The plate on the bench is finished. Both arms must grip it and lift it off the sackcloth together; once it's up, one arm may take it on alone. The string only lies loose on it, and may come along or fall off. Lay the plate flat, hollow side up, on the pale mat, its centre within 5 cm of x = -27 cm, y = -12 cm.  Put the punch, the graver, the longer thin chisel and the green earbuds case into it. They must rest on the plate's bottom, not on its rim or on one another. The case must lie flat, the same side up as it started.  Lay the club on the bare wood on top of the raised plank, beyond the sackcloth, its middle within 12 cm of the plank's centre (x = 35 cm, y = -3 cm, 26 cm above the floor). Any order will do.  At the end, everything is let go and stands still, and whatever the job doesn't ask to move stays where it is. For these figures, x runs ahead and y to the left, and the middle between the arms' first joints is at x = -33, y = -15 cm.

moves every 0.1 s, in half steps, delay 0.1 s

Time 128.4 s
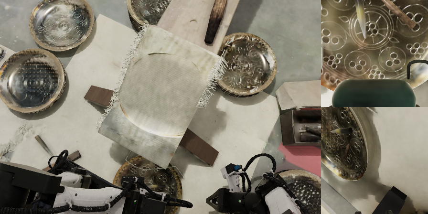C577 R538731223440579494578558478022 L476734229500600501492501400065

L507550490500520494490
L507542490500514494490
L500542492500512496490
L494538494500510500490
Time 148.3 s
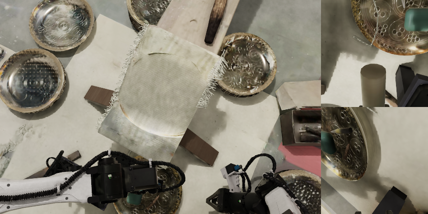C577 R538731223440579494578558478022 L472705247502599512478512403015

L535548480516492491490
L537550486515486487490
L541554488515484485490
L541568482515484487490
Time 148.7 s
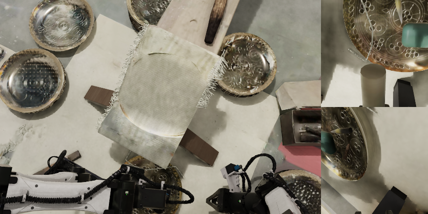C577 R538731223440579494578558478022 L478714241502598517478517404015

L533554486513486487490
L538554492511480483490
L542558496509476483490
L542572496509474485490
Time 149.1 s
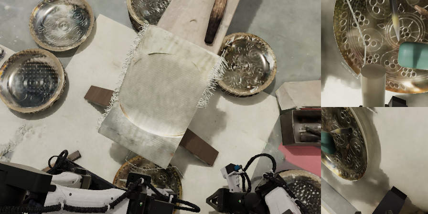C577 R538731223440579494578558478022 L483725237503598521483521404015

L532556498507480488490
L534556506505478486490
L535554512501478486490
L529560518501478490490
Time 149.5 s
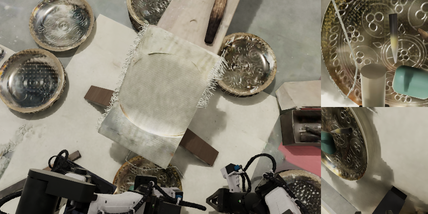C577 R538731223440579494578558478022 L487736236503598521493522403015

L525552519500478492490
L521532513500484492490
L512524507500488494490
L508520506500492496490
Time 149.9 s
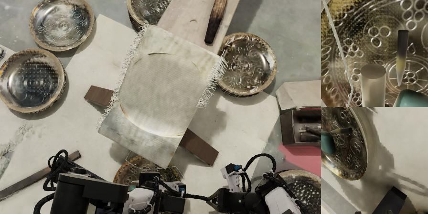C577 R538731223440579494578558478022 L490745238501598522501522402015

L504520506500494498490
L500518506
L500514504
L500512504500496500490
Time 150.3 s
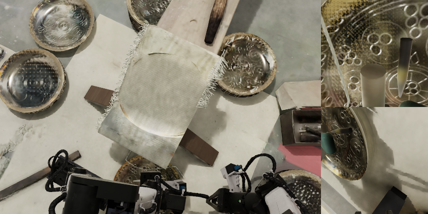C577 R538731223440579494578558478022 L491749239501598522503522402015

L496514504
L494514506
L498506504
hold
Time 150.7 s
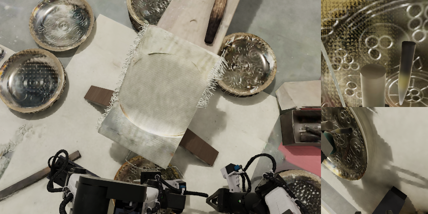C577 R538731223440579494578558478022 L490752239500598522503522402015

L498496502
L496496502
L494496502
L494496502
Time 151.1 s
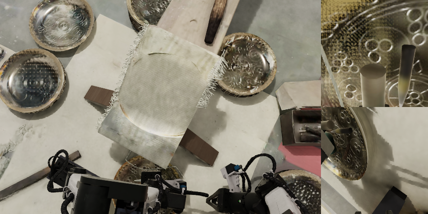C577 R538731223440579494578558478022 L491752239501598521504521402015

L494496502
L494496502
L494496502
L494496502
L494496502
L496496500
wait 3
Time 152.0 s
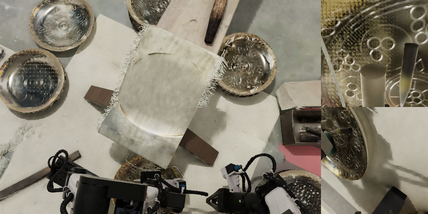C577 R538731223440579494578558478022 L491752239501598521505521402015

hold
hold
hold
hold
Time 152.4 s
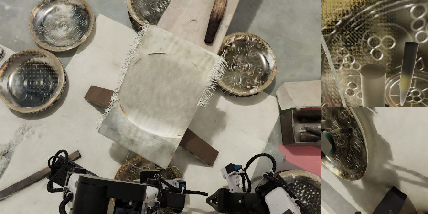C577 R538731223440579494578558478022 L490751239501598521505521402015

hold
L506512500
L510522501500500496490
L512530501
L512538501
L510540503
L512536503
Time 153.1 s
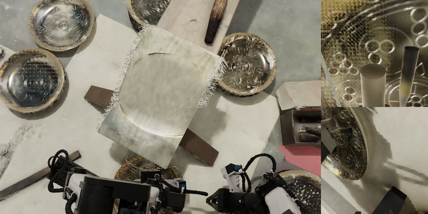C577 R538731223440579494578558478022 L491754239501598521505521402015

L512532503
L512528503500500498490
L512526503
L512524503
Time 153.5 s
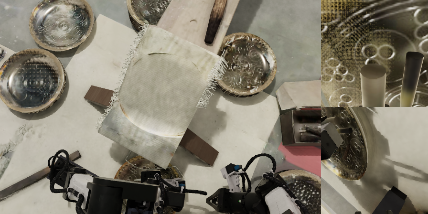C577 R538731223440579494578558478022 L490757240500598522505521402015

L514520503500502498514
L516516503500502496512
L518514501500502496511
L516514501
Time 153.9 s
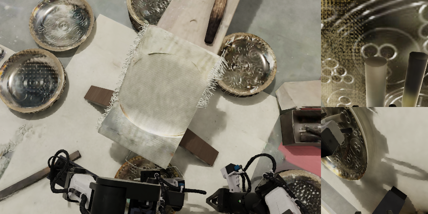C577 R538731223440579494578558478022 L490758240500598522505522402027

L514514501
L514512501
L508482502
L500456500500502500500
